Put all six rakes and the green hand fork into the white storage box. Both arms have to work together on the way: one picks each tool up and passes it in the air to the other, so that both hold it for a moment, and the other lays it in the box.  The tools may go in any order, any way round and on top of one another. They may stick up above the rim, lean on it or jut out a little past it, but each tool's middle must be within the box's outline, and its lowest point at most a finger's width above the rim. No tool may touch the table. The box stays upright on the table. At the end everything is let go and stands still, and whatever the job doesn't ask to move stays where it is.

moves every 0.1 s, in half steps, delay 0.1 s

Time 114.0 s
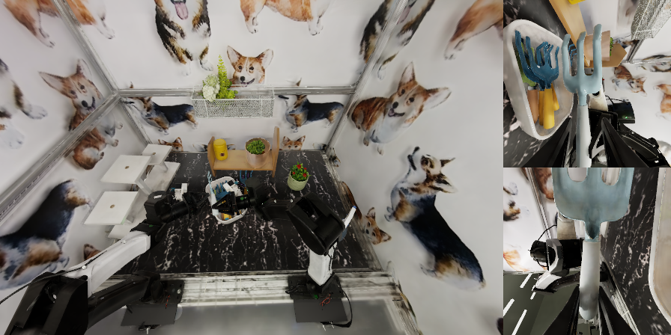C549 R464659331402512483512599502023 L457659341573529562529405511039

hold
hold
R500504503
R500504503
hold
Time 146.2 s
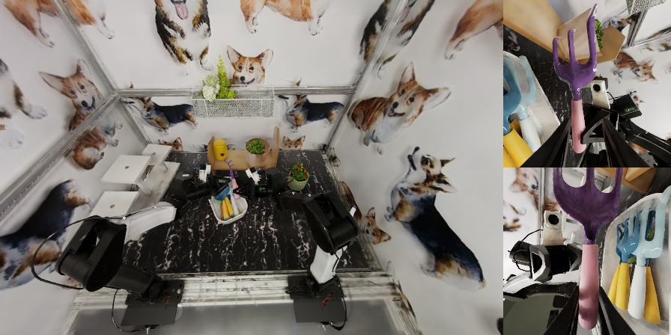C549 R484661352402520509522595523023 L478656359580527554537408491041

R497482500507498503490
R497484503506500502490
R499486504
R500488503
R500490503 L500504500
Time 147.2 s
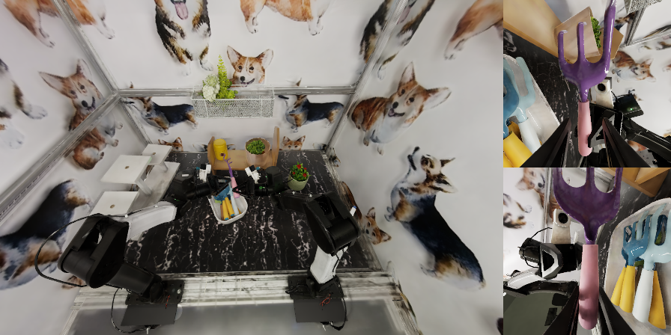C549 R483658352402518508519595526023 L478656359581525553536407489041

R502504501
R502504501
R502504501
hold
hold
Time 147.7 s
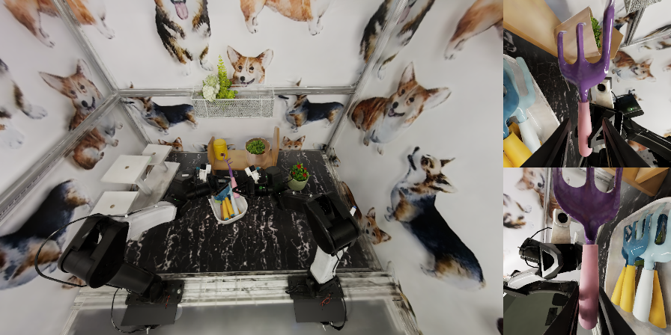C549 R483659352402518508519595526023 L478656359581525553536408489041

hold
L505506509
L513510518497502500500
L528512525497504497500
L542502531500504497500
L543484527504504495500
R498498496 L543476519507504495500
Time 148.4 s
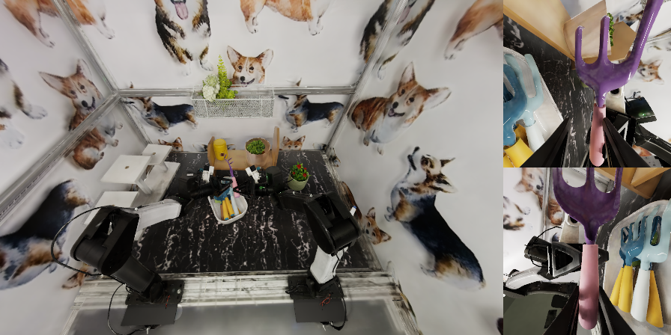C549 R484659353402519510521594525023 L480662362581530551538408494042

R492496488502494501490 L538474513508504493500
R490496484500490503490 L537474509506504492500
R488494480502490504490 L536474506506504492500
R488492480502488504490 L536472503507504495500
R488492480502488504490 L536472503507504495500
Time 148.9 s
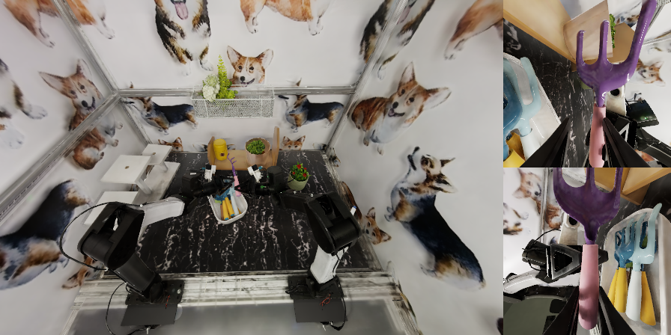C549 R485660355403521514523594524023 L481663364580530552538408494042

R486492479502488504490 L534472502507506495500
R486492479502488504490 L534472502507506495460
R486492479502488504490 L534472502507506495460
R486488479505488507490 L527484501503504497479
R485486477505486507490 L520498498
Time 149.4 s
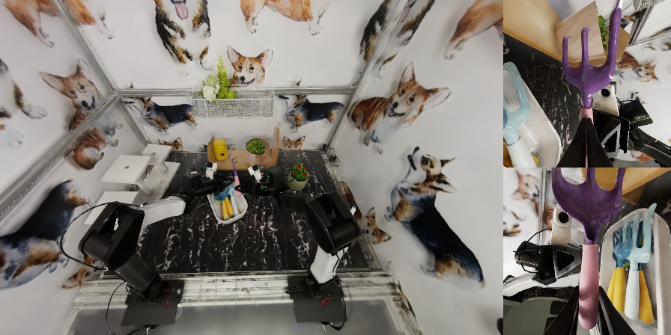C549 R486661355403522514524594522024 L483660365581526552536407490000

R485488477505486507490 L520498498
R485488477505486507490 L518500497
R485488477505486507490 L518500497
R485488477505486507490 L518500497
R485488477505486507520 L518500497
R486488476505486507520 L518500497
R486488479505488507517 L517500498
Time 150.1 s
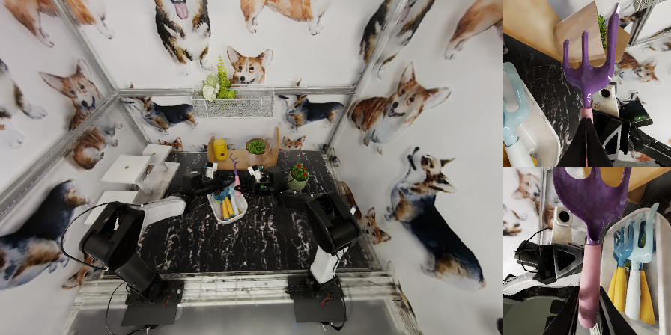C549 R484659353402519509521595524033 L485660364582526551536407490000

R513504516501506498500 L499492504
R524508534501516496500 L493494505
R521512535499518494500 L493498502
R516512531497516495500 L493498502
R525508520498512490500 L484494497493494512500
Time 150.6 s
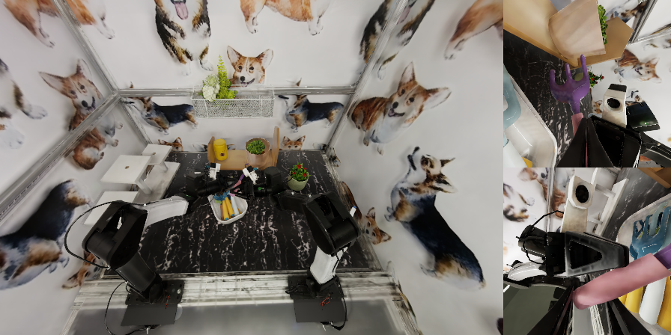C549 R482657349401516503516594528043 L487660364582526550536407490000

R536504513500508487500 L472490493487488526500
R558488511500506484500 L465488490486484537500
R572472509503502484500 L463478488489482542500
R556474501500498487500 L470484489494486533500
R554476500497494488500 L477508484490486535500
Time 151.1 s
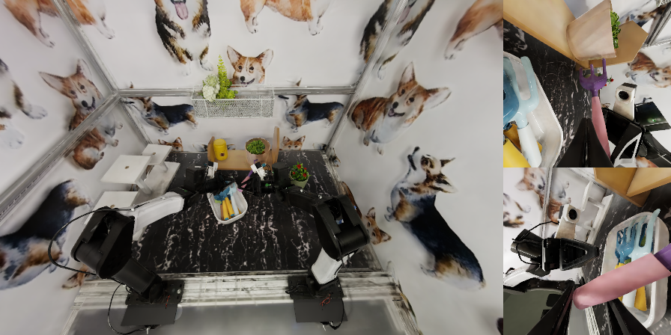C549 R492655355403522511524592530043 L483659364574542553549413501000

R554480500493492487500 L479526481486486537500
R554478503492492488500 L483520483488486534500
R564470510494494488500 L486508489492486535500
R564472510494492488500 L483510492491484537500
R553482501489490491500 L485510493492486535500
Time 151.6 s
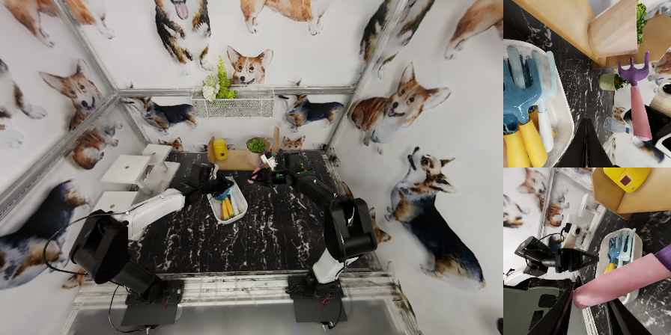C549 R503646361405529513531588535043 L482663361560561552565425513000

R549498503483490489500 L485520493489484540500
R547512502479490488500 L483536492484482546500
R545516505480490487500 L483546489480480551500
R543518504480492487500 L480548487477478554500
R531532497480492487500 L476548486477474554500
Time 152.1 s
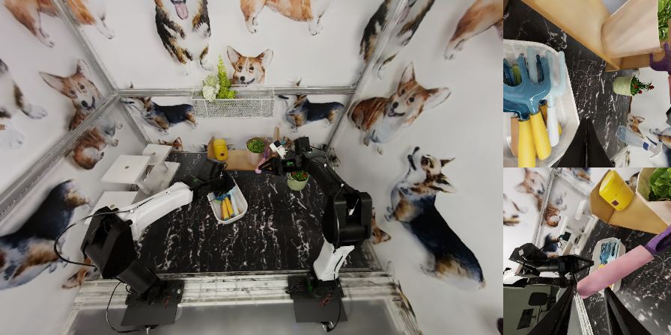C549 R514640369407535513537583541043 L483665361541575551578442523000

R523548493478494485500 L473546486477474554500
R513558490478496482500 L470546483476472555500
R509560489480498484500 L467544484475472557500
R504546488482498488500 L465542482476474555500
R503536487481498492500 L462538480477476554500
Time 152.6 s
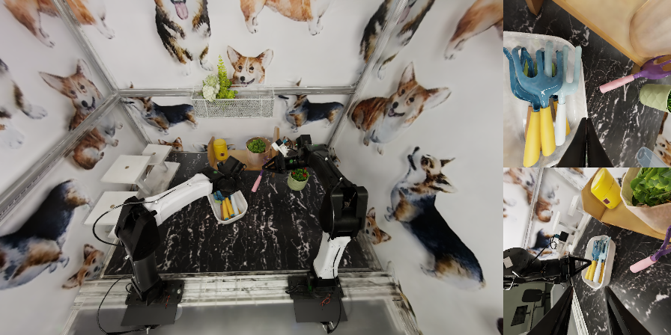C549 R518643371410543511543580543043 L485671361513589544587469538000

R500530487481500495500 L458532476481480546500
R498528486480500497500 L458528476481480546500
R498528486478500498500 L459524477481480549500
R500528484478500498500 L464518481483482543500
R498524486480500499500 L462520477481482549500
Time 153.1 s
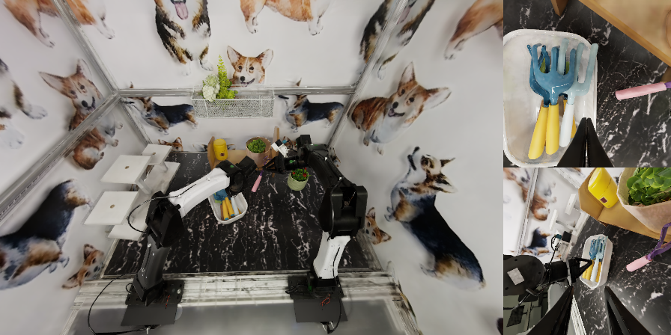C549 R518644371411545510545579542043 L485676361489593535587492549000

R499516489486500499500 L456520472477480554500
R499506492492500501500 L458512476482484545500
R501502496 L454512468484490536500
L446504462486494530500
L459494475492496522500
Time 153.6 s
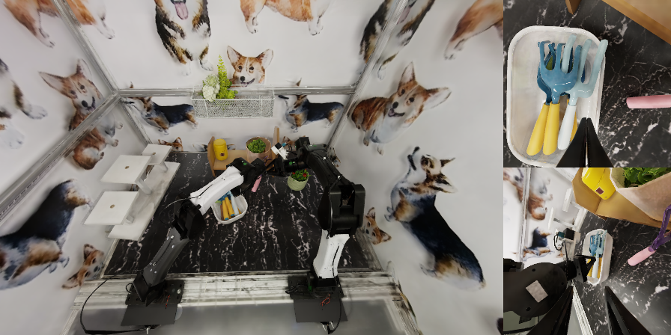C549 R518647369412546507545581537043 L484679361472592527583509556000

L467494484496498517500
L470494486497498516500
L476496488497500513500
L483498489497500510500
L491496492498500506500
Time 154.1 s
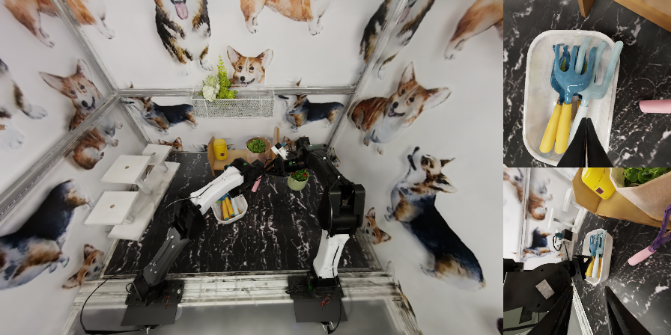C549 R518647369412546507545581537043 L480679359465590524581516557000

L498496496
hold
L503498503
L505498504
L505498504
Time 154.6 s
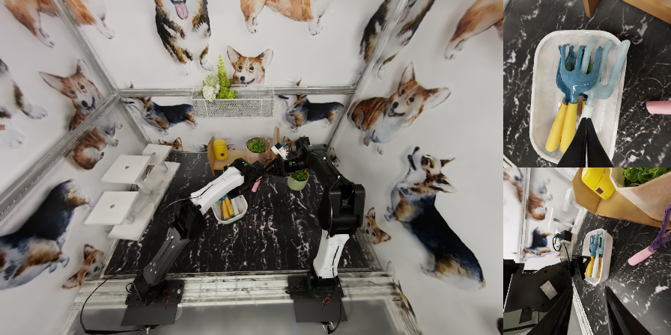C549 R518647369412546507545581537043 L479679358462590523580519556000

L505498504
L503500503
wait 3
R509500502507514495500 L494484495504510488515
R517502504512528492500 L486468489508518478515
R520514498520538488500 L488442473512528466528
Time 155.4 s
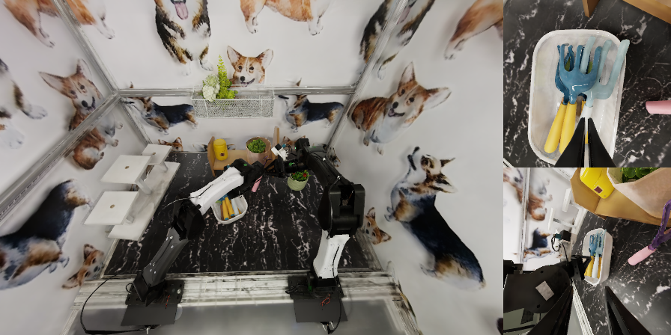C549 R518650368412546508546582533043 L478680356463590523581520555008

R517508504534546483500 L509410476522532451516
R511520519542550483500 L523410475525532446524
R505534532543552481500 L528430468521534448516
R494542546545552482500 L532454469518536453509
R492540555545556482500 L537466470516536454500
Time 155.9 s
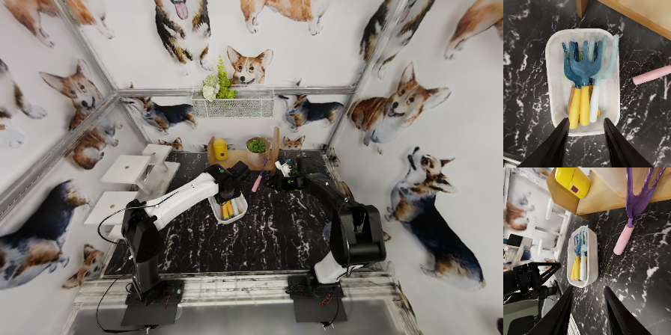C549 R520663361421553530560575526043 L475667346488593535591497541045

R492530568549558483500 L540468476518538453500
R493518576551560484500 L540466479519538451500
R495502586554562487500 L540464486520538449500
R498498586551560487500 L537464496519536451500
R507490577542550493500 L532468505517528460500
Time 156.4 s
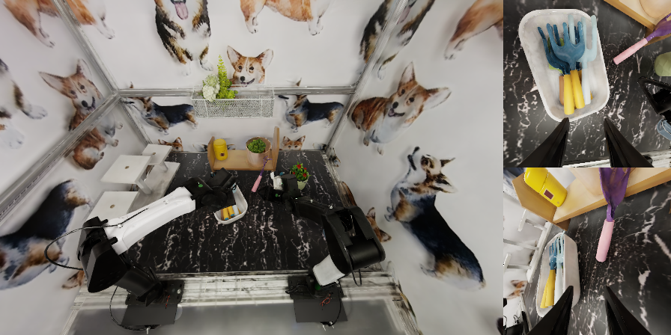C549 R515679363438556556575563520043 L477664338516591539594474522045

R512482571539550493500 L530472511514520470500
R515474568539550493500 L528476510511516480500
R511476557536544493500 L521480509510510485500
R512480548533544493500 L514482508509508489500
R518476548531544494500 L511484509509506489500
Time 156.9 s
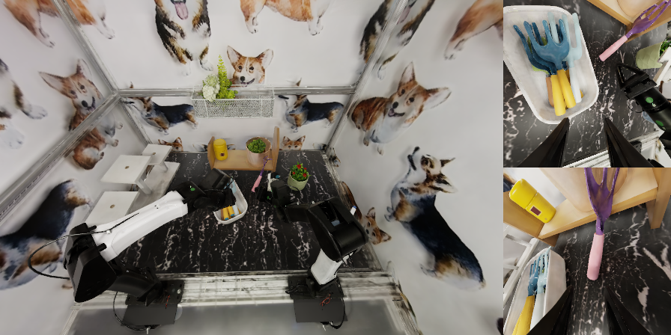C549 R513684370455550574583554513043 L480663338529587541592463514045

R518474545531544494500 L508484506506504492500
R517470539528538497500 L503486505505502494500
R517468539531540497500 L503492503
R517466539532544495500
R516464538531542497500
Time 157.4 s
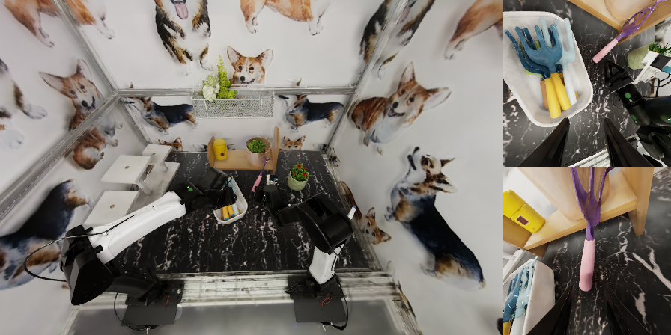C549 R513687373472546584588548504043 L481661339534584543590458510045

R514458534526534500500
R517448534525526504500
R513448531522520505500
R510454526519516505500
R507458523516514505500
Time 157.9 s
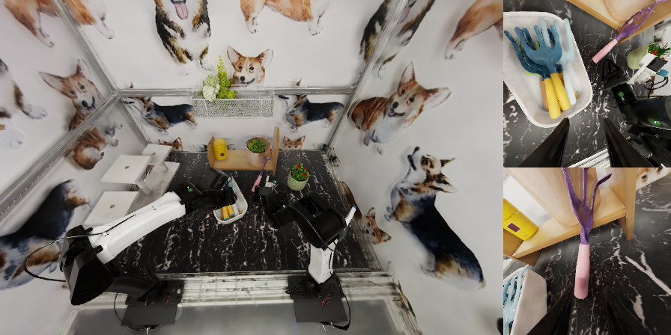C549 R514687375482541589589545497043 L481661339534584543590458510045

R505464519513512506500
R504478511510508503500
R503490505504504501500
hold
R501504498
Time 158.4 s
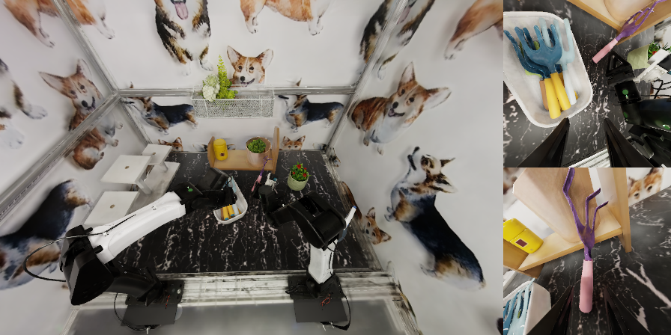C549 R515682378487534593588547495043 L481661339534584543590458510045

R500504497
R498504499
R498504499
R498504499
R500504497
R500504497
R500504497
R500504497
R496508515499500502500
R493512531499500504500
R492516542
R493514541499500504500
R500510536501502506500
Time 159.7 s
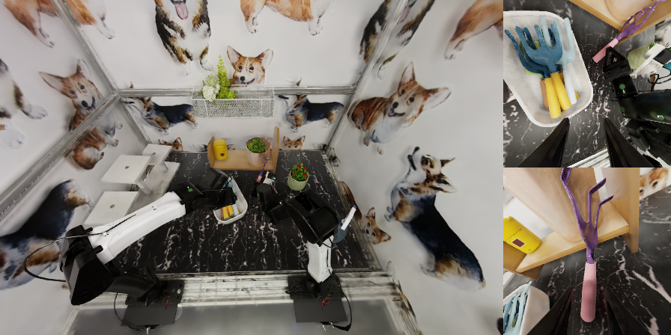C549 R513684382486535593588548496043 L481661339534584542590458510045

R501508531
R502506520
R502504517
R503502518
R502502522
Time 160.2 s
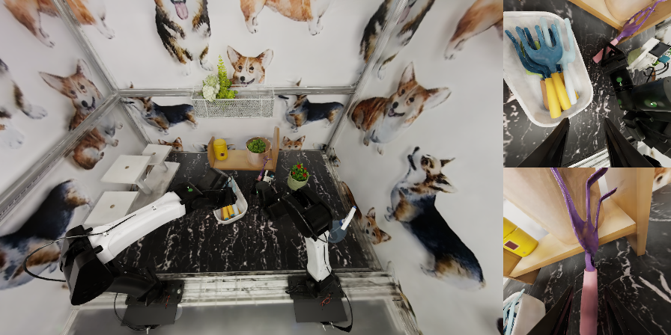C549 R512686386486535593587549495043 L481661339534584543590459510045

R502504522
R505504519
R503502515
R506502512
R505502509
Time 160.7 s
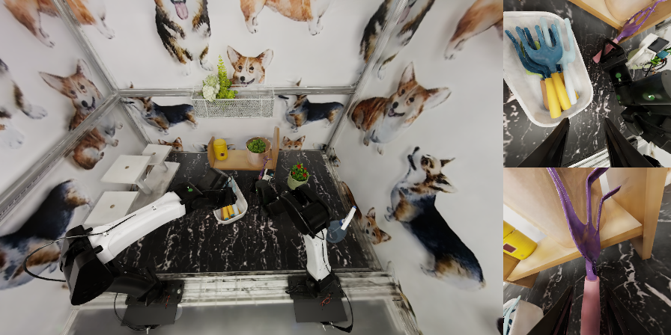C549 R511686389486534593587549495043 L481661339534584543590459510045

R507502508
R507502508
R507500508
R505500507
hold
hold
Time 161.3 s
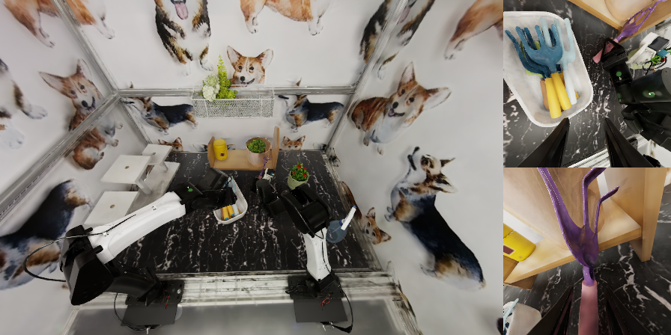C549 R512687390486534593587550495043 L481661339534584543590459510045

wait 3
R503494505
R508488509
R510488510500500500492
R509490508500500500492
R505492504498498499493
R500492500
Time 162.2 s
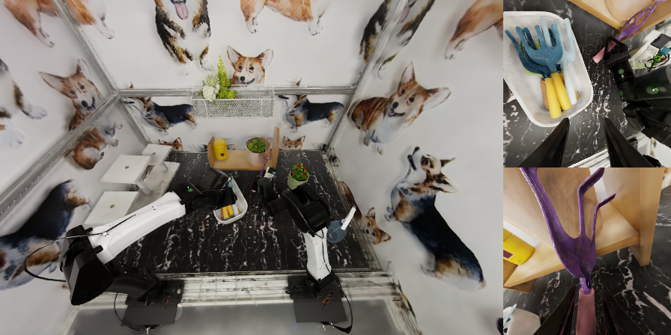C549 R514686392486534593586550494034 L481661339534584543590459510045

R500492500498498499466
R498490499500500500468
R504494498500500497482
R504492498500500497482
R503492497500500497482
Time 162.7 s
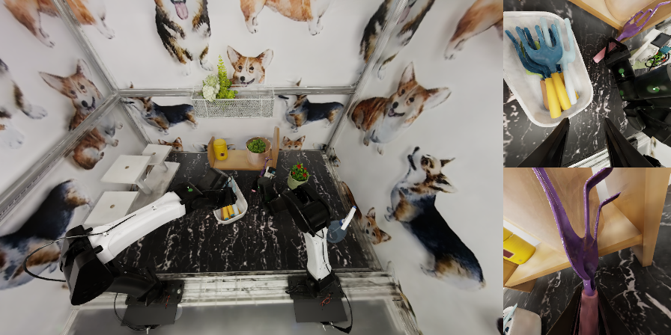C549 R513686392485534593586551495019 L481661339534584543590459510045

R502488491 L497492497500506500500
R501482486 L494484495502510501500
R500472472 L491478492503514500500
R498460460 L489468491504518498500
R497440449503500505490 L489460488505520497500
R491424441504496508490 L490456487505520497500
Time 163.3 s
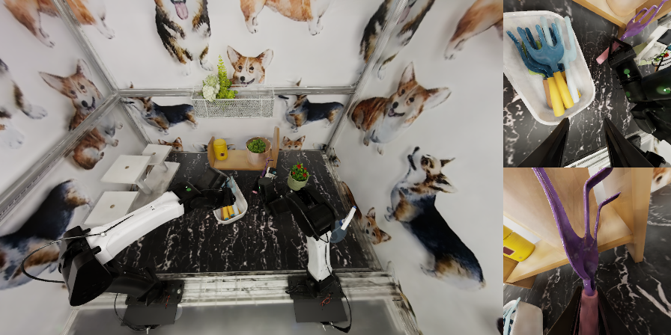C549 R514684388486537592587549494019 L479660338534585541592460507045

R484418436502490517490 L494458488505520497500
R480422435498486522490 L495460491505518497500
R474438436493482525490 L498460493505518497500
R461456430490478525490 L499454494507516495500
R452468423489476527490 L499452494508516493500
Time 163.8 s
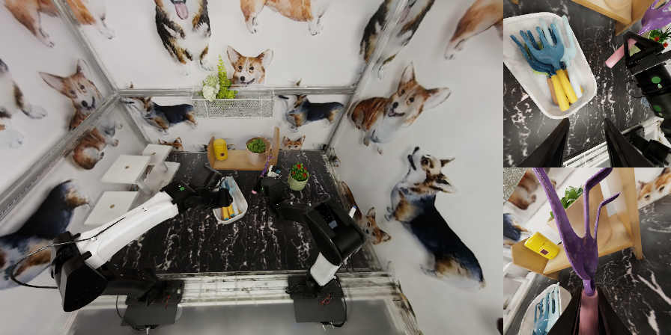C549 R513667378477534591582557500019 L477658336536585538592462499045

R446474421487476526490 L499452494508516493500
R439476420487474528490 L501458493508516493500
R436472423488474531490 L506464492508518493500
R443478434490476528490 L508470493508516493500
R441484440488474531490 L511480496508518493500
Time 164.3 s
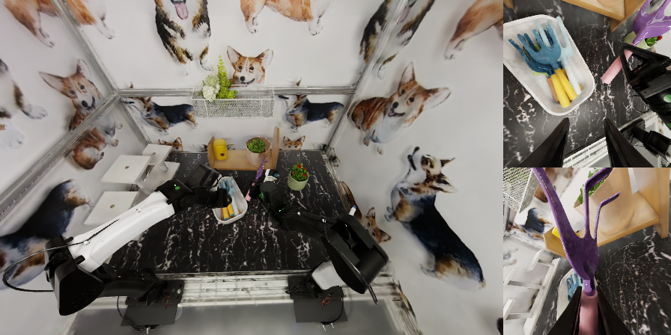C549 R503661364459535584572569507019 L476656334539585536592462492045

R441486445489474532490 L514488498507518495500
R451490456490478528490 L513490500507516495500
R452486461493476531490 L514498501507516495500
R453478470495476532490 L516502503505516494500
R454476474498478532490 L516504503505514494500
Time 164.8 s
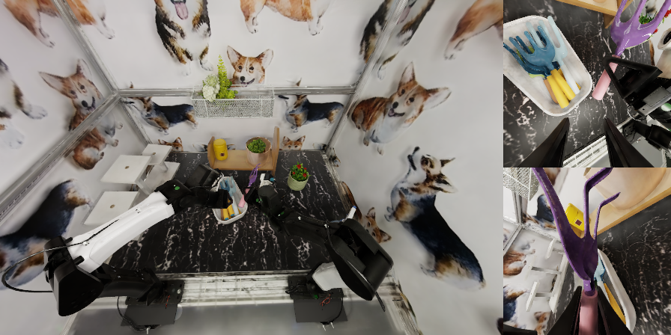C549 R495661356444535575561579509019 L477656333541584535591462484045

R455480479498476532490 L516502505505514494500
R458486482496476530490 L515504507505514494500
R460494486495478529490 L515504507504514495500
R469496488496480525490 L514506508504512495500
R472494490497480526490 L514506508504514495500
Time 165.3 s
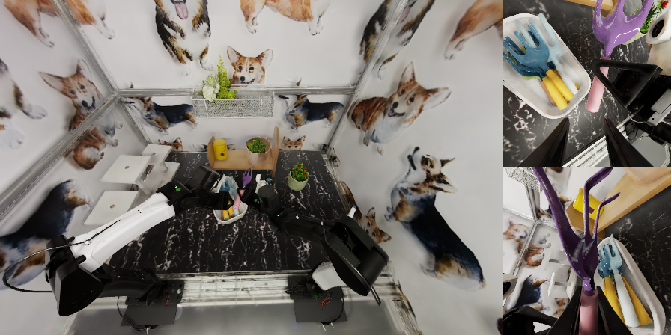C549 R489659353431529566547587512019 L478657333544584533590461479045

R474492494497478529490 L514508508503514497500
R473494496496476530490 L514510508503516497500
R478492492498480524490 L512508507503512497500
R483486492501486518490 L511504506503510497500
R488480490504490514490 L509502508503508497500
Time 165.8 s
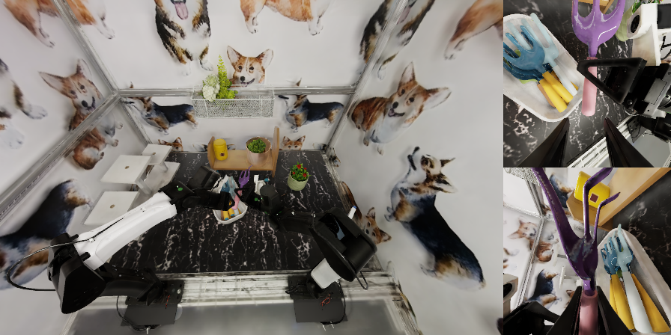C549 R486661354422523558535593510019 L479658333545583532589462474045

R491484492505494509490 L509500508501506496500
R494488495504496508490 L509500508501506496500
R495492496505498507490 L508500506501504496500
R495494496503498505490 L508500506
L505498504
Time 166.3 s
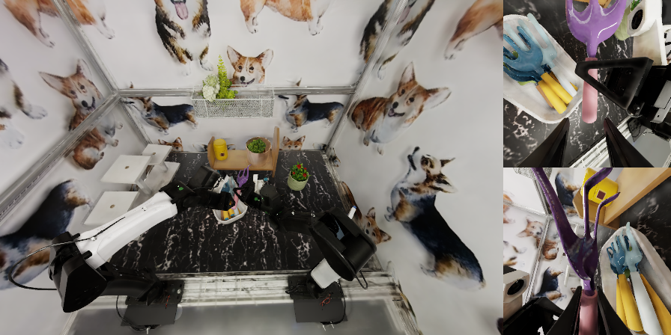C549 R485659353420519556531594513019 L480659333546583531588461472045

L503500503
hold
hold
hold
hold
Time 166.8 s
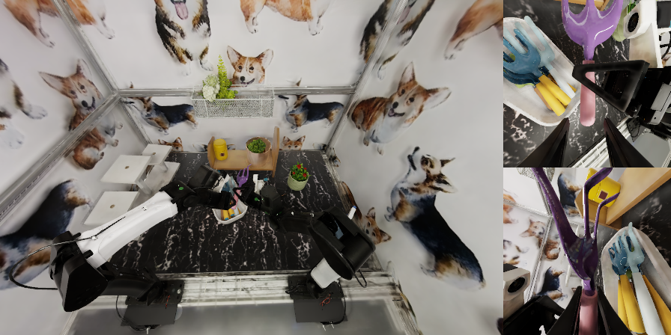C549 R485658353419517556530594514019 L481658334548582531587460471045

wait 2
L506510502503500500500
L512520504506500499500
L517528504508500499500
L519526505510500500500
L521518506511500499500
L519510508511498499500
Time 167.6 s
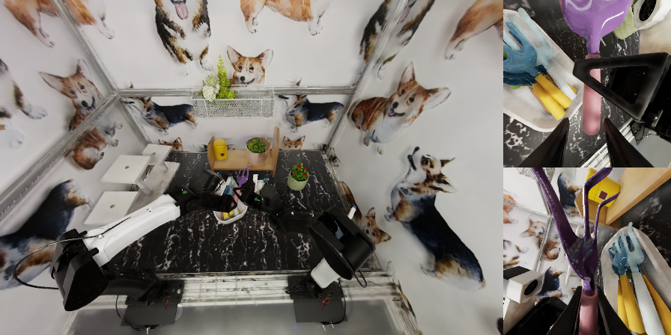C549 R485658353419517556530594514019 L482664334548582532587461470045

L517508508510498498500
L517508508507498498500
L515510507
L513508503
L512506502
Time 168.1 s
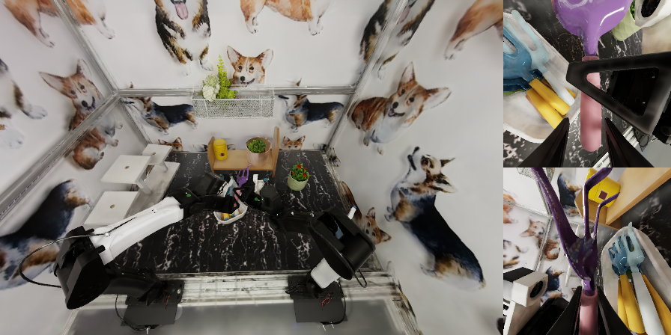C549 R485658353419517556530594514019 L484666335549580534586461468045

L510504500
L508502499
L506502499
L507502498
L506500499
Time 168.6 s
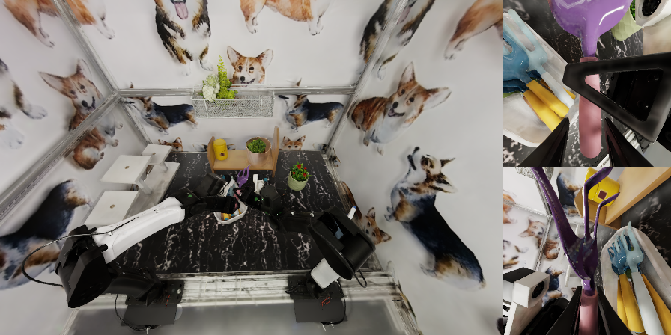C549 R485659353419518556530594513019 L484667335549580535586461468045

L504500498
hold
hold
hold
hold
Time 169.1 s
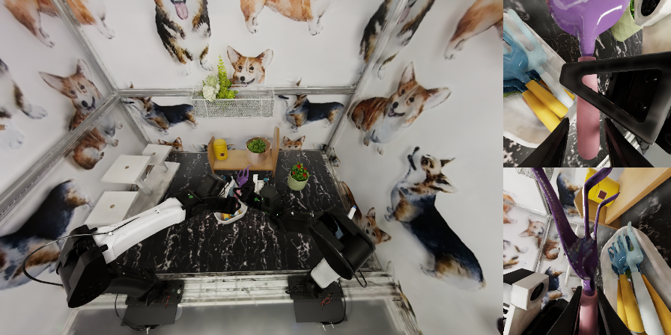C549 R485659353419518556530594513019 L485667335549580536586461468045

hold
L503500503500500500493
L508498506500500500493
L509498508500500500491
L508494509500500500495
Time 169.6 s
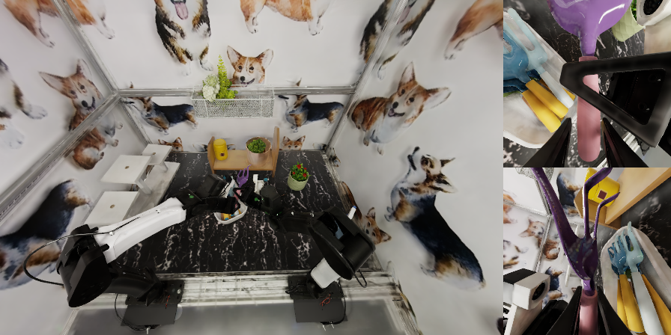C549 R485659353419518556530594513019 L485668335548580535587462469038

L508486509501500498463
L508482509503500497465
L501482511503498500478
L501482511504500498478
L501482511504500498478
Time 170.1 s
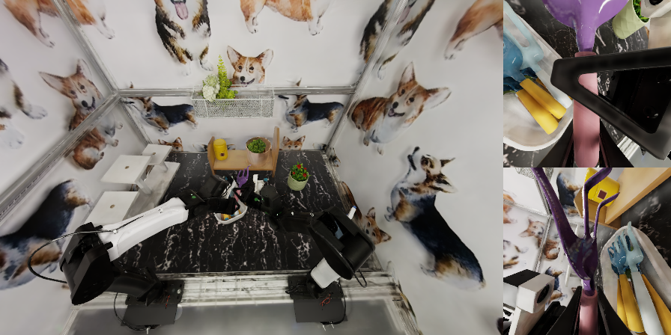C549 R485659353419518556530594513019 L486669335548581534587461469022

L502482510
L502484510
L502484510
L502486510
L504488508
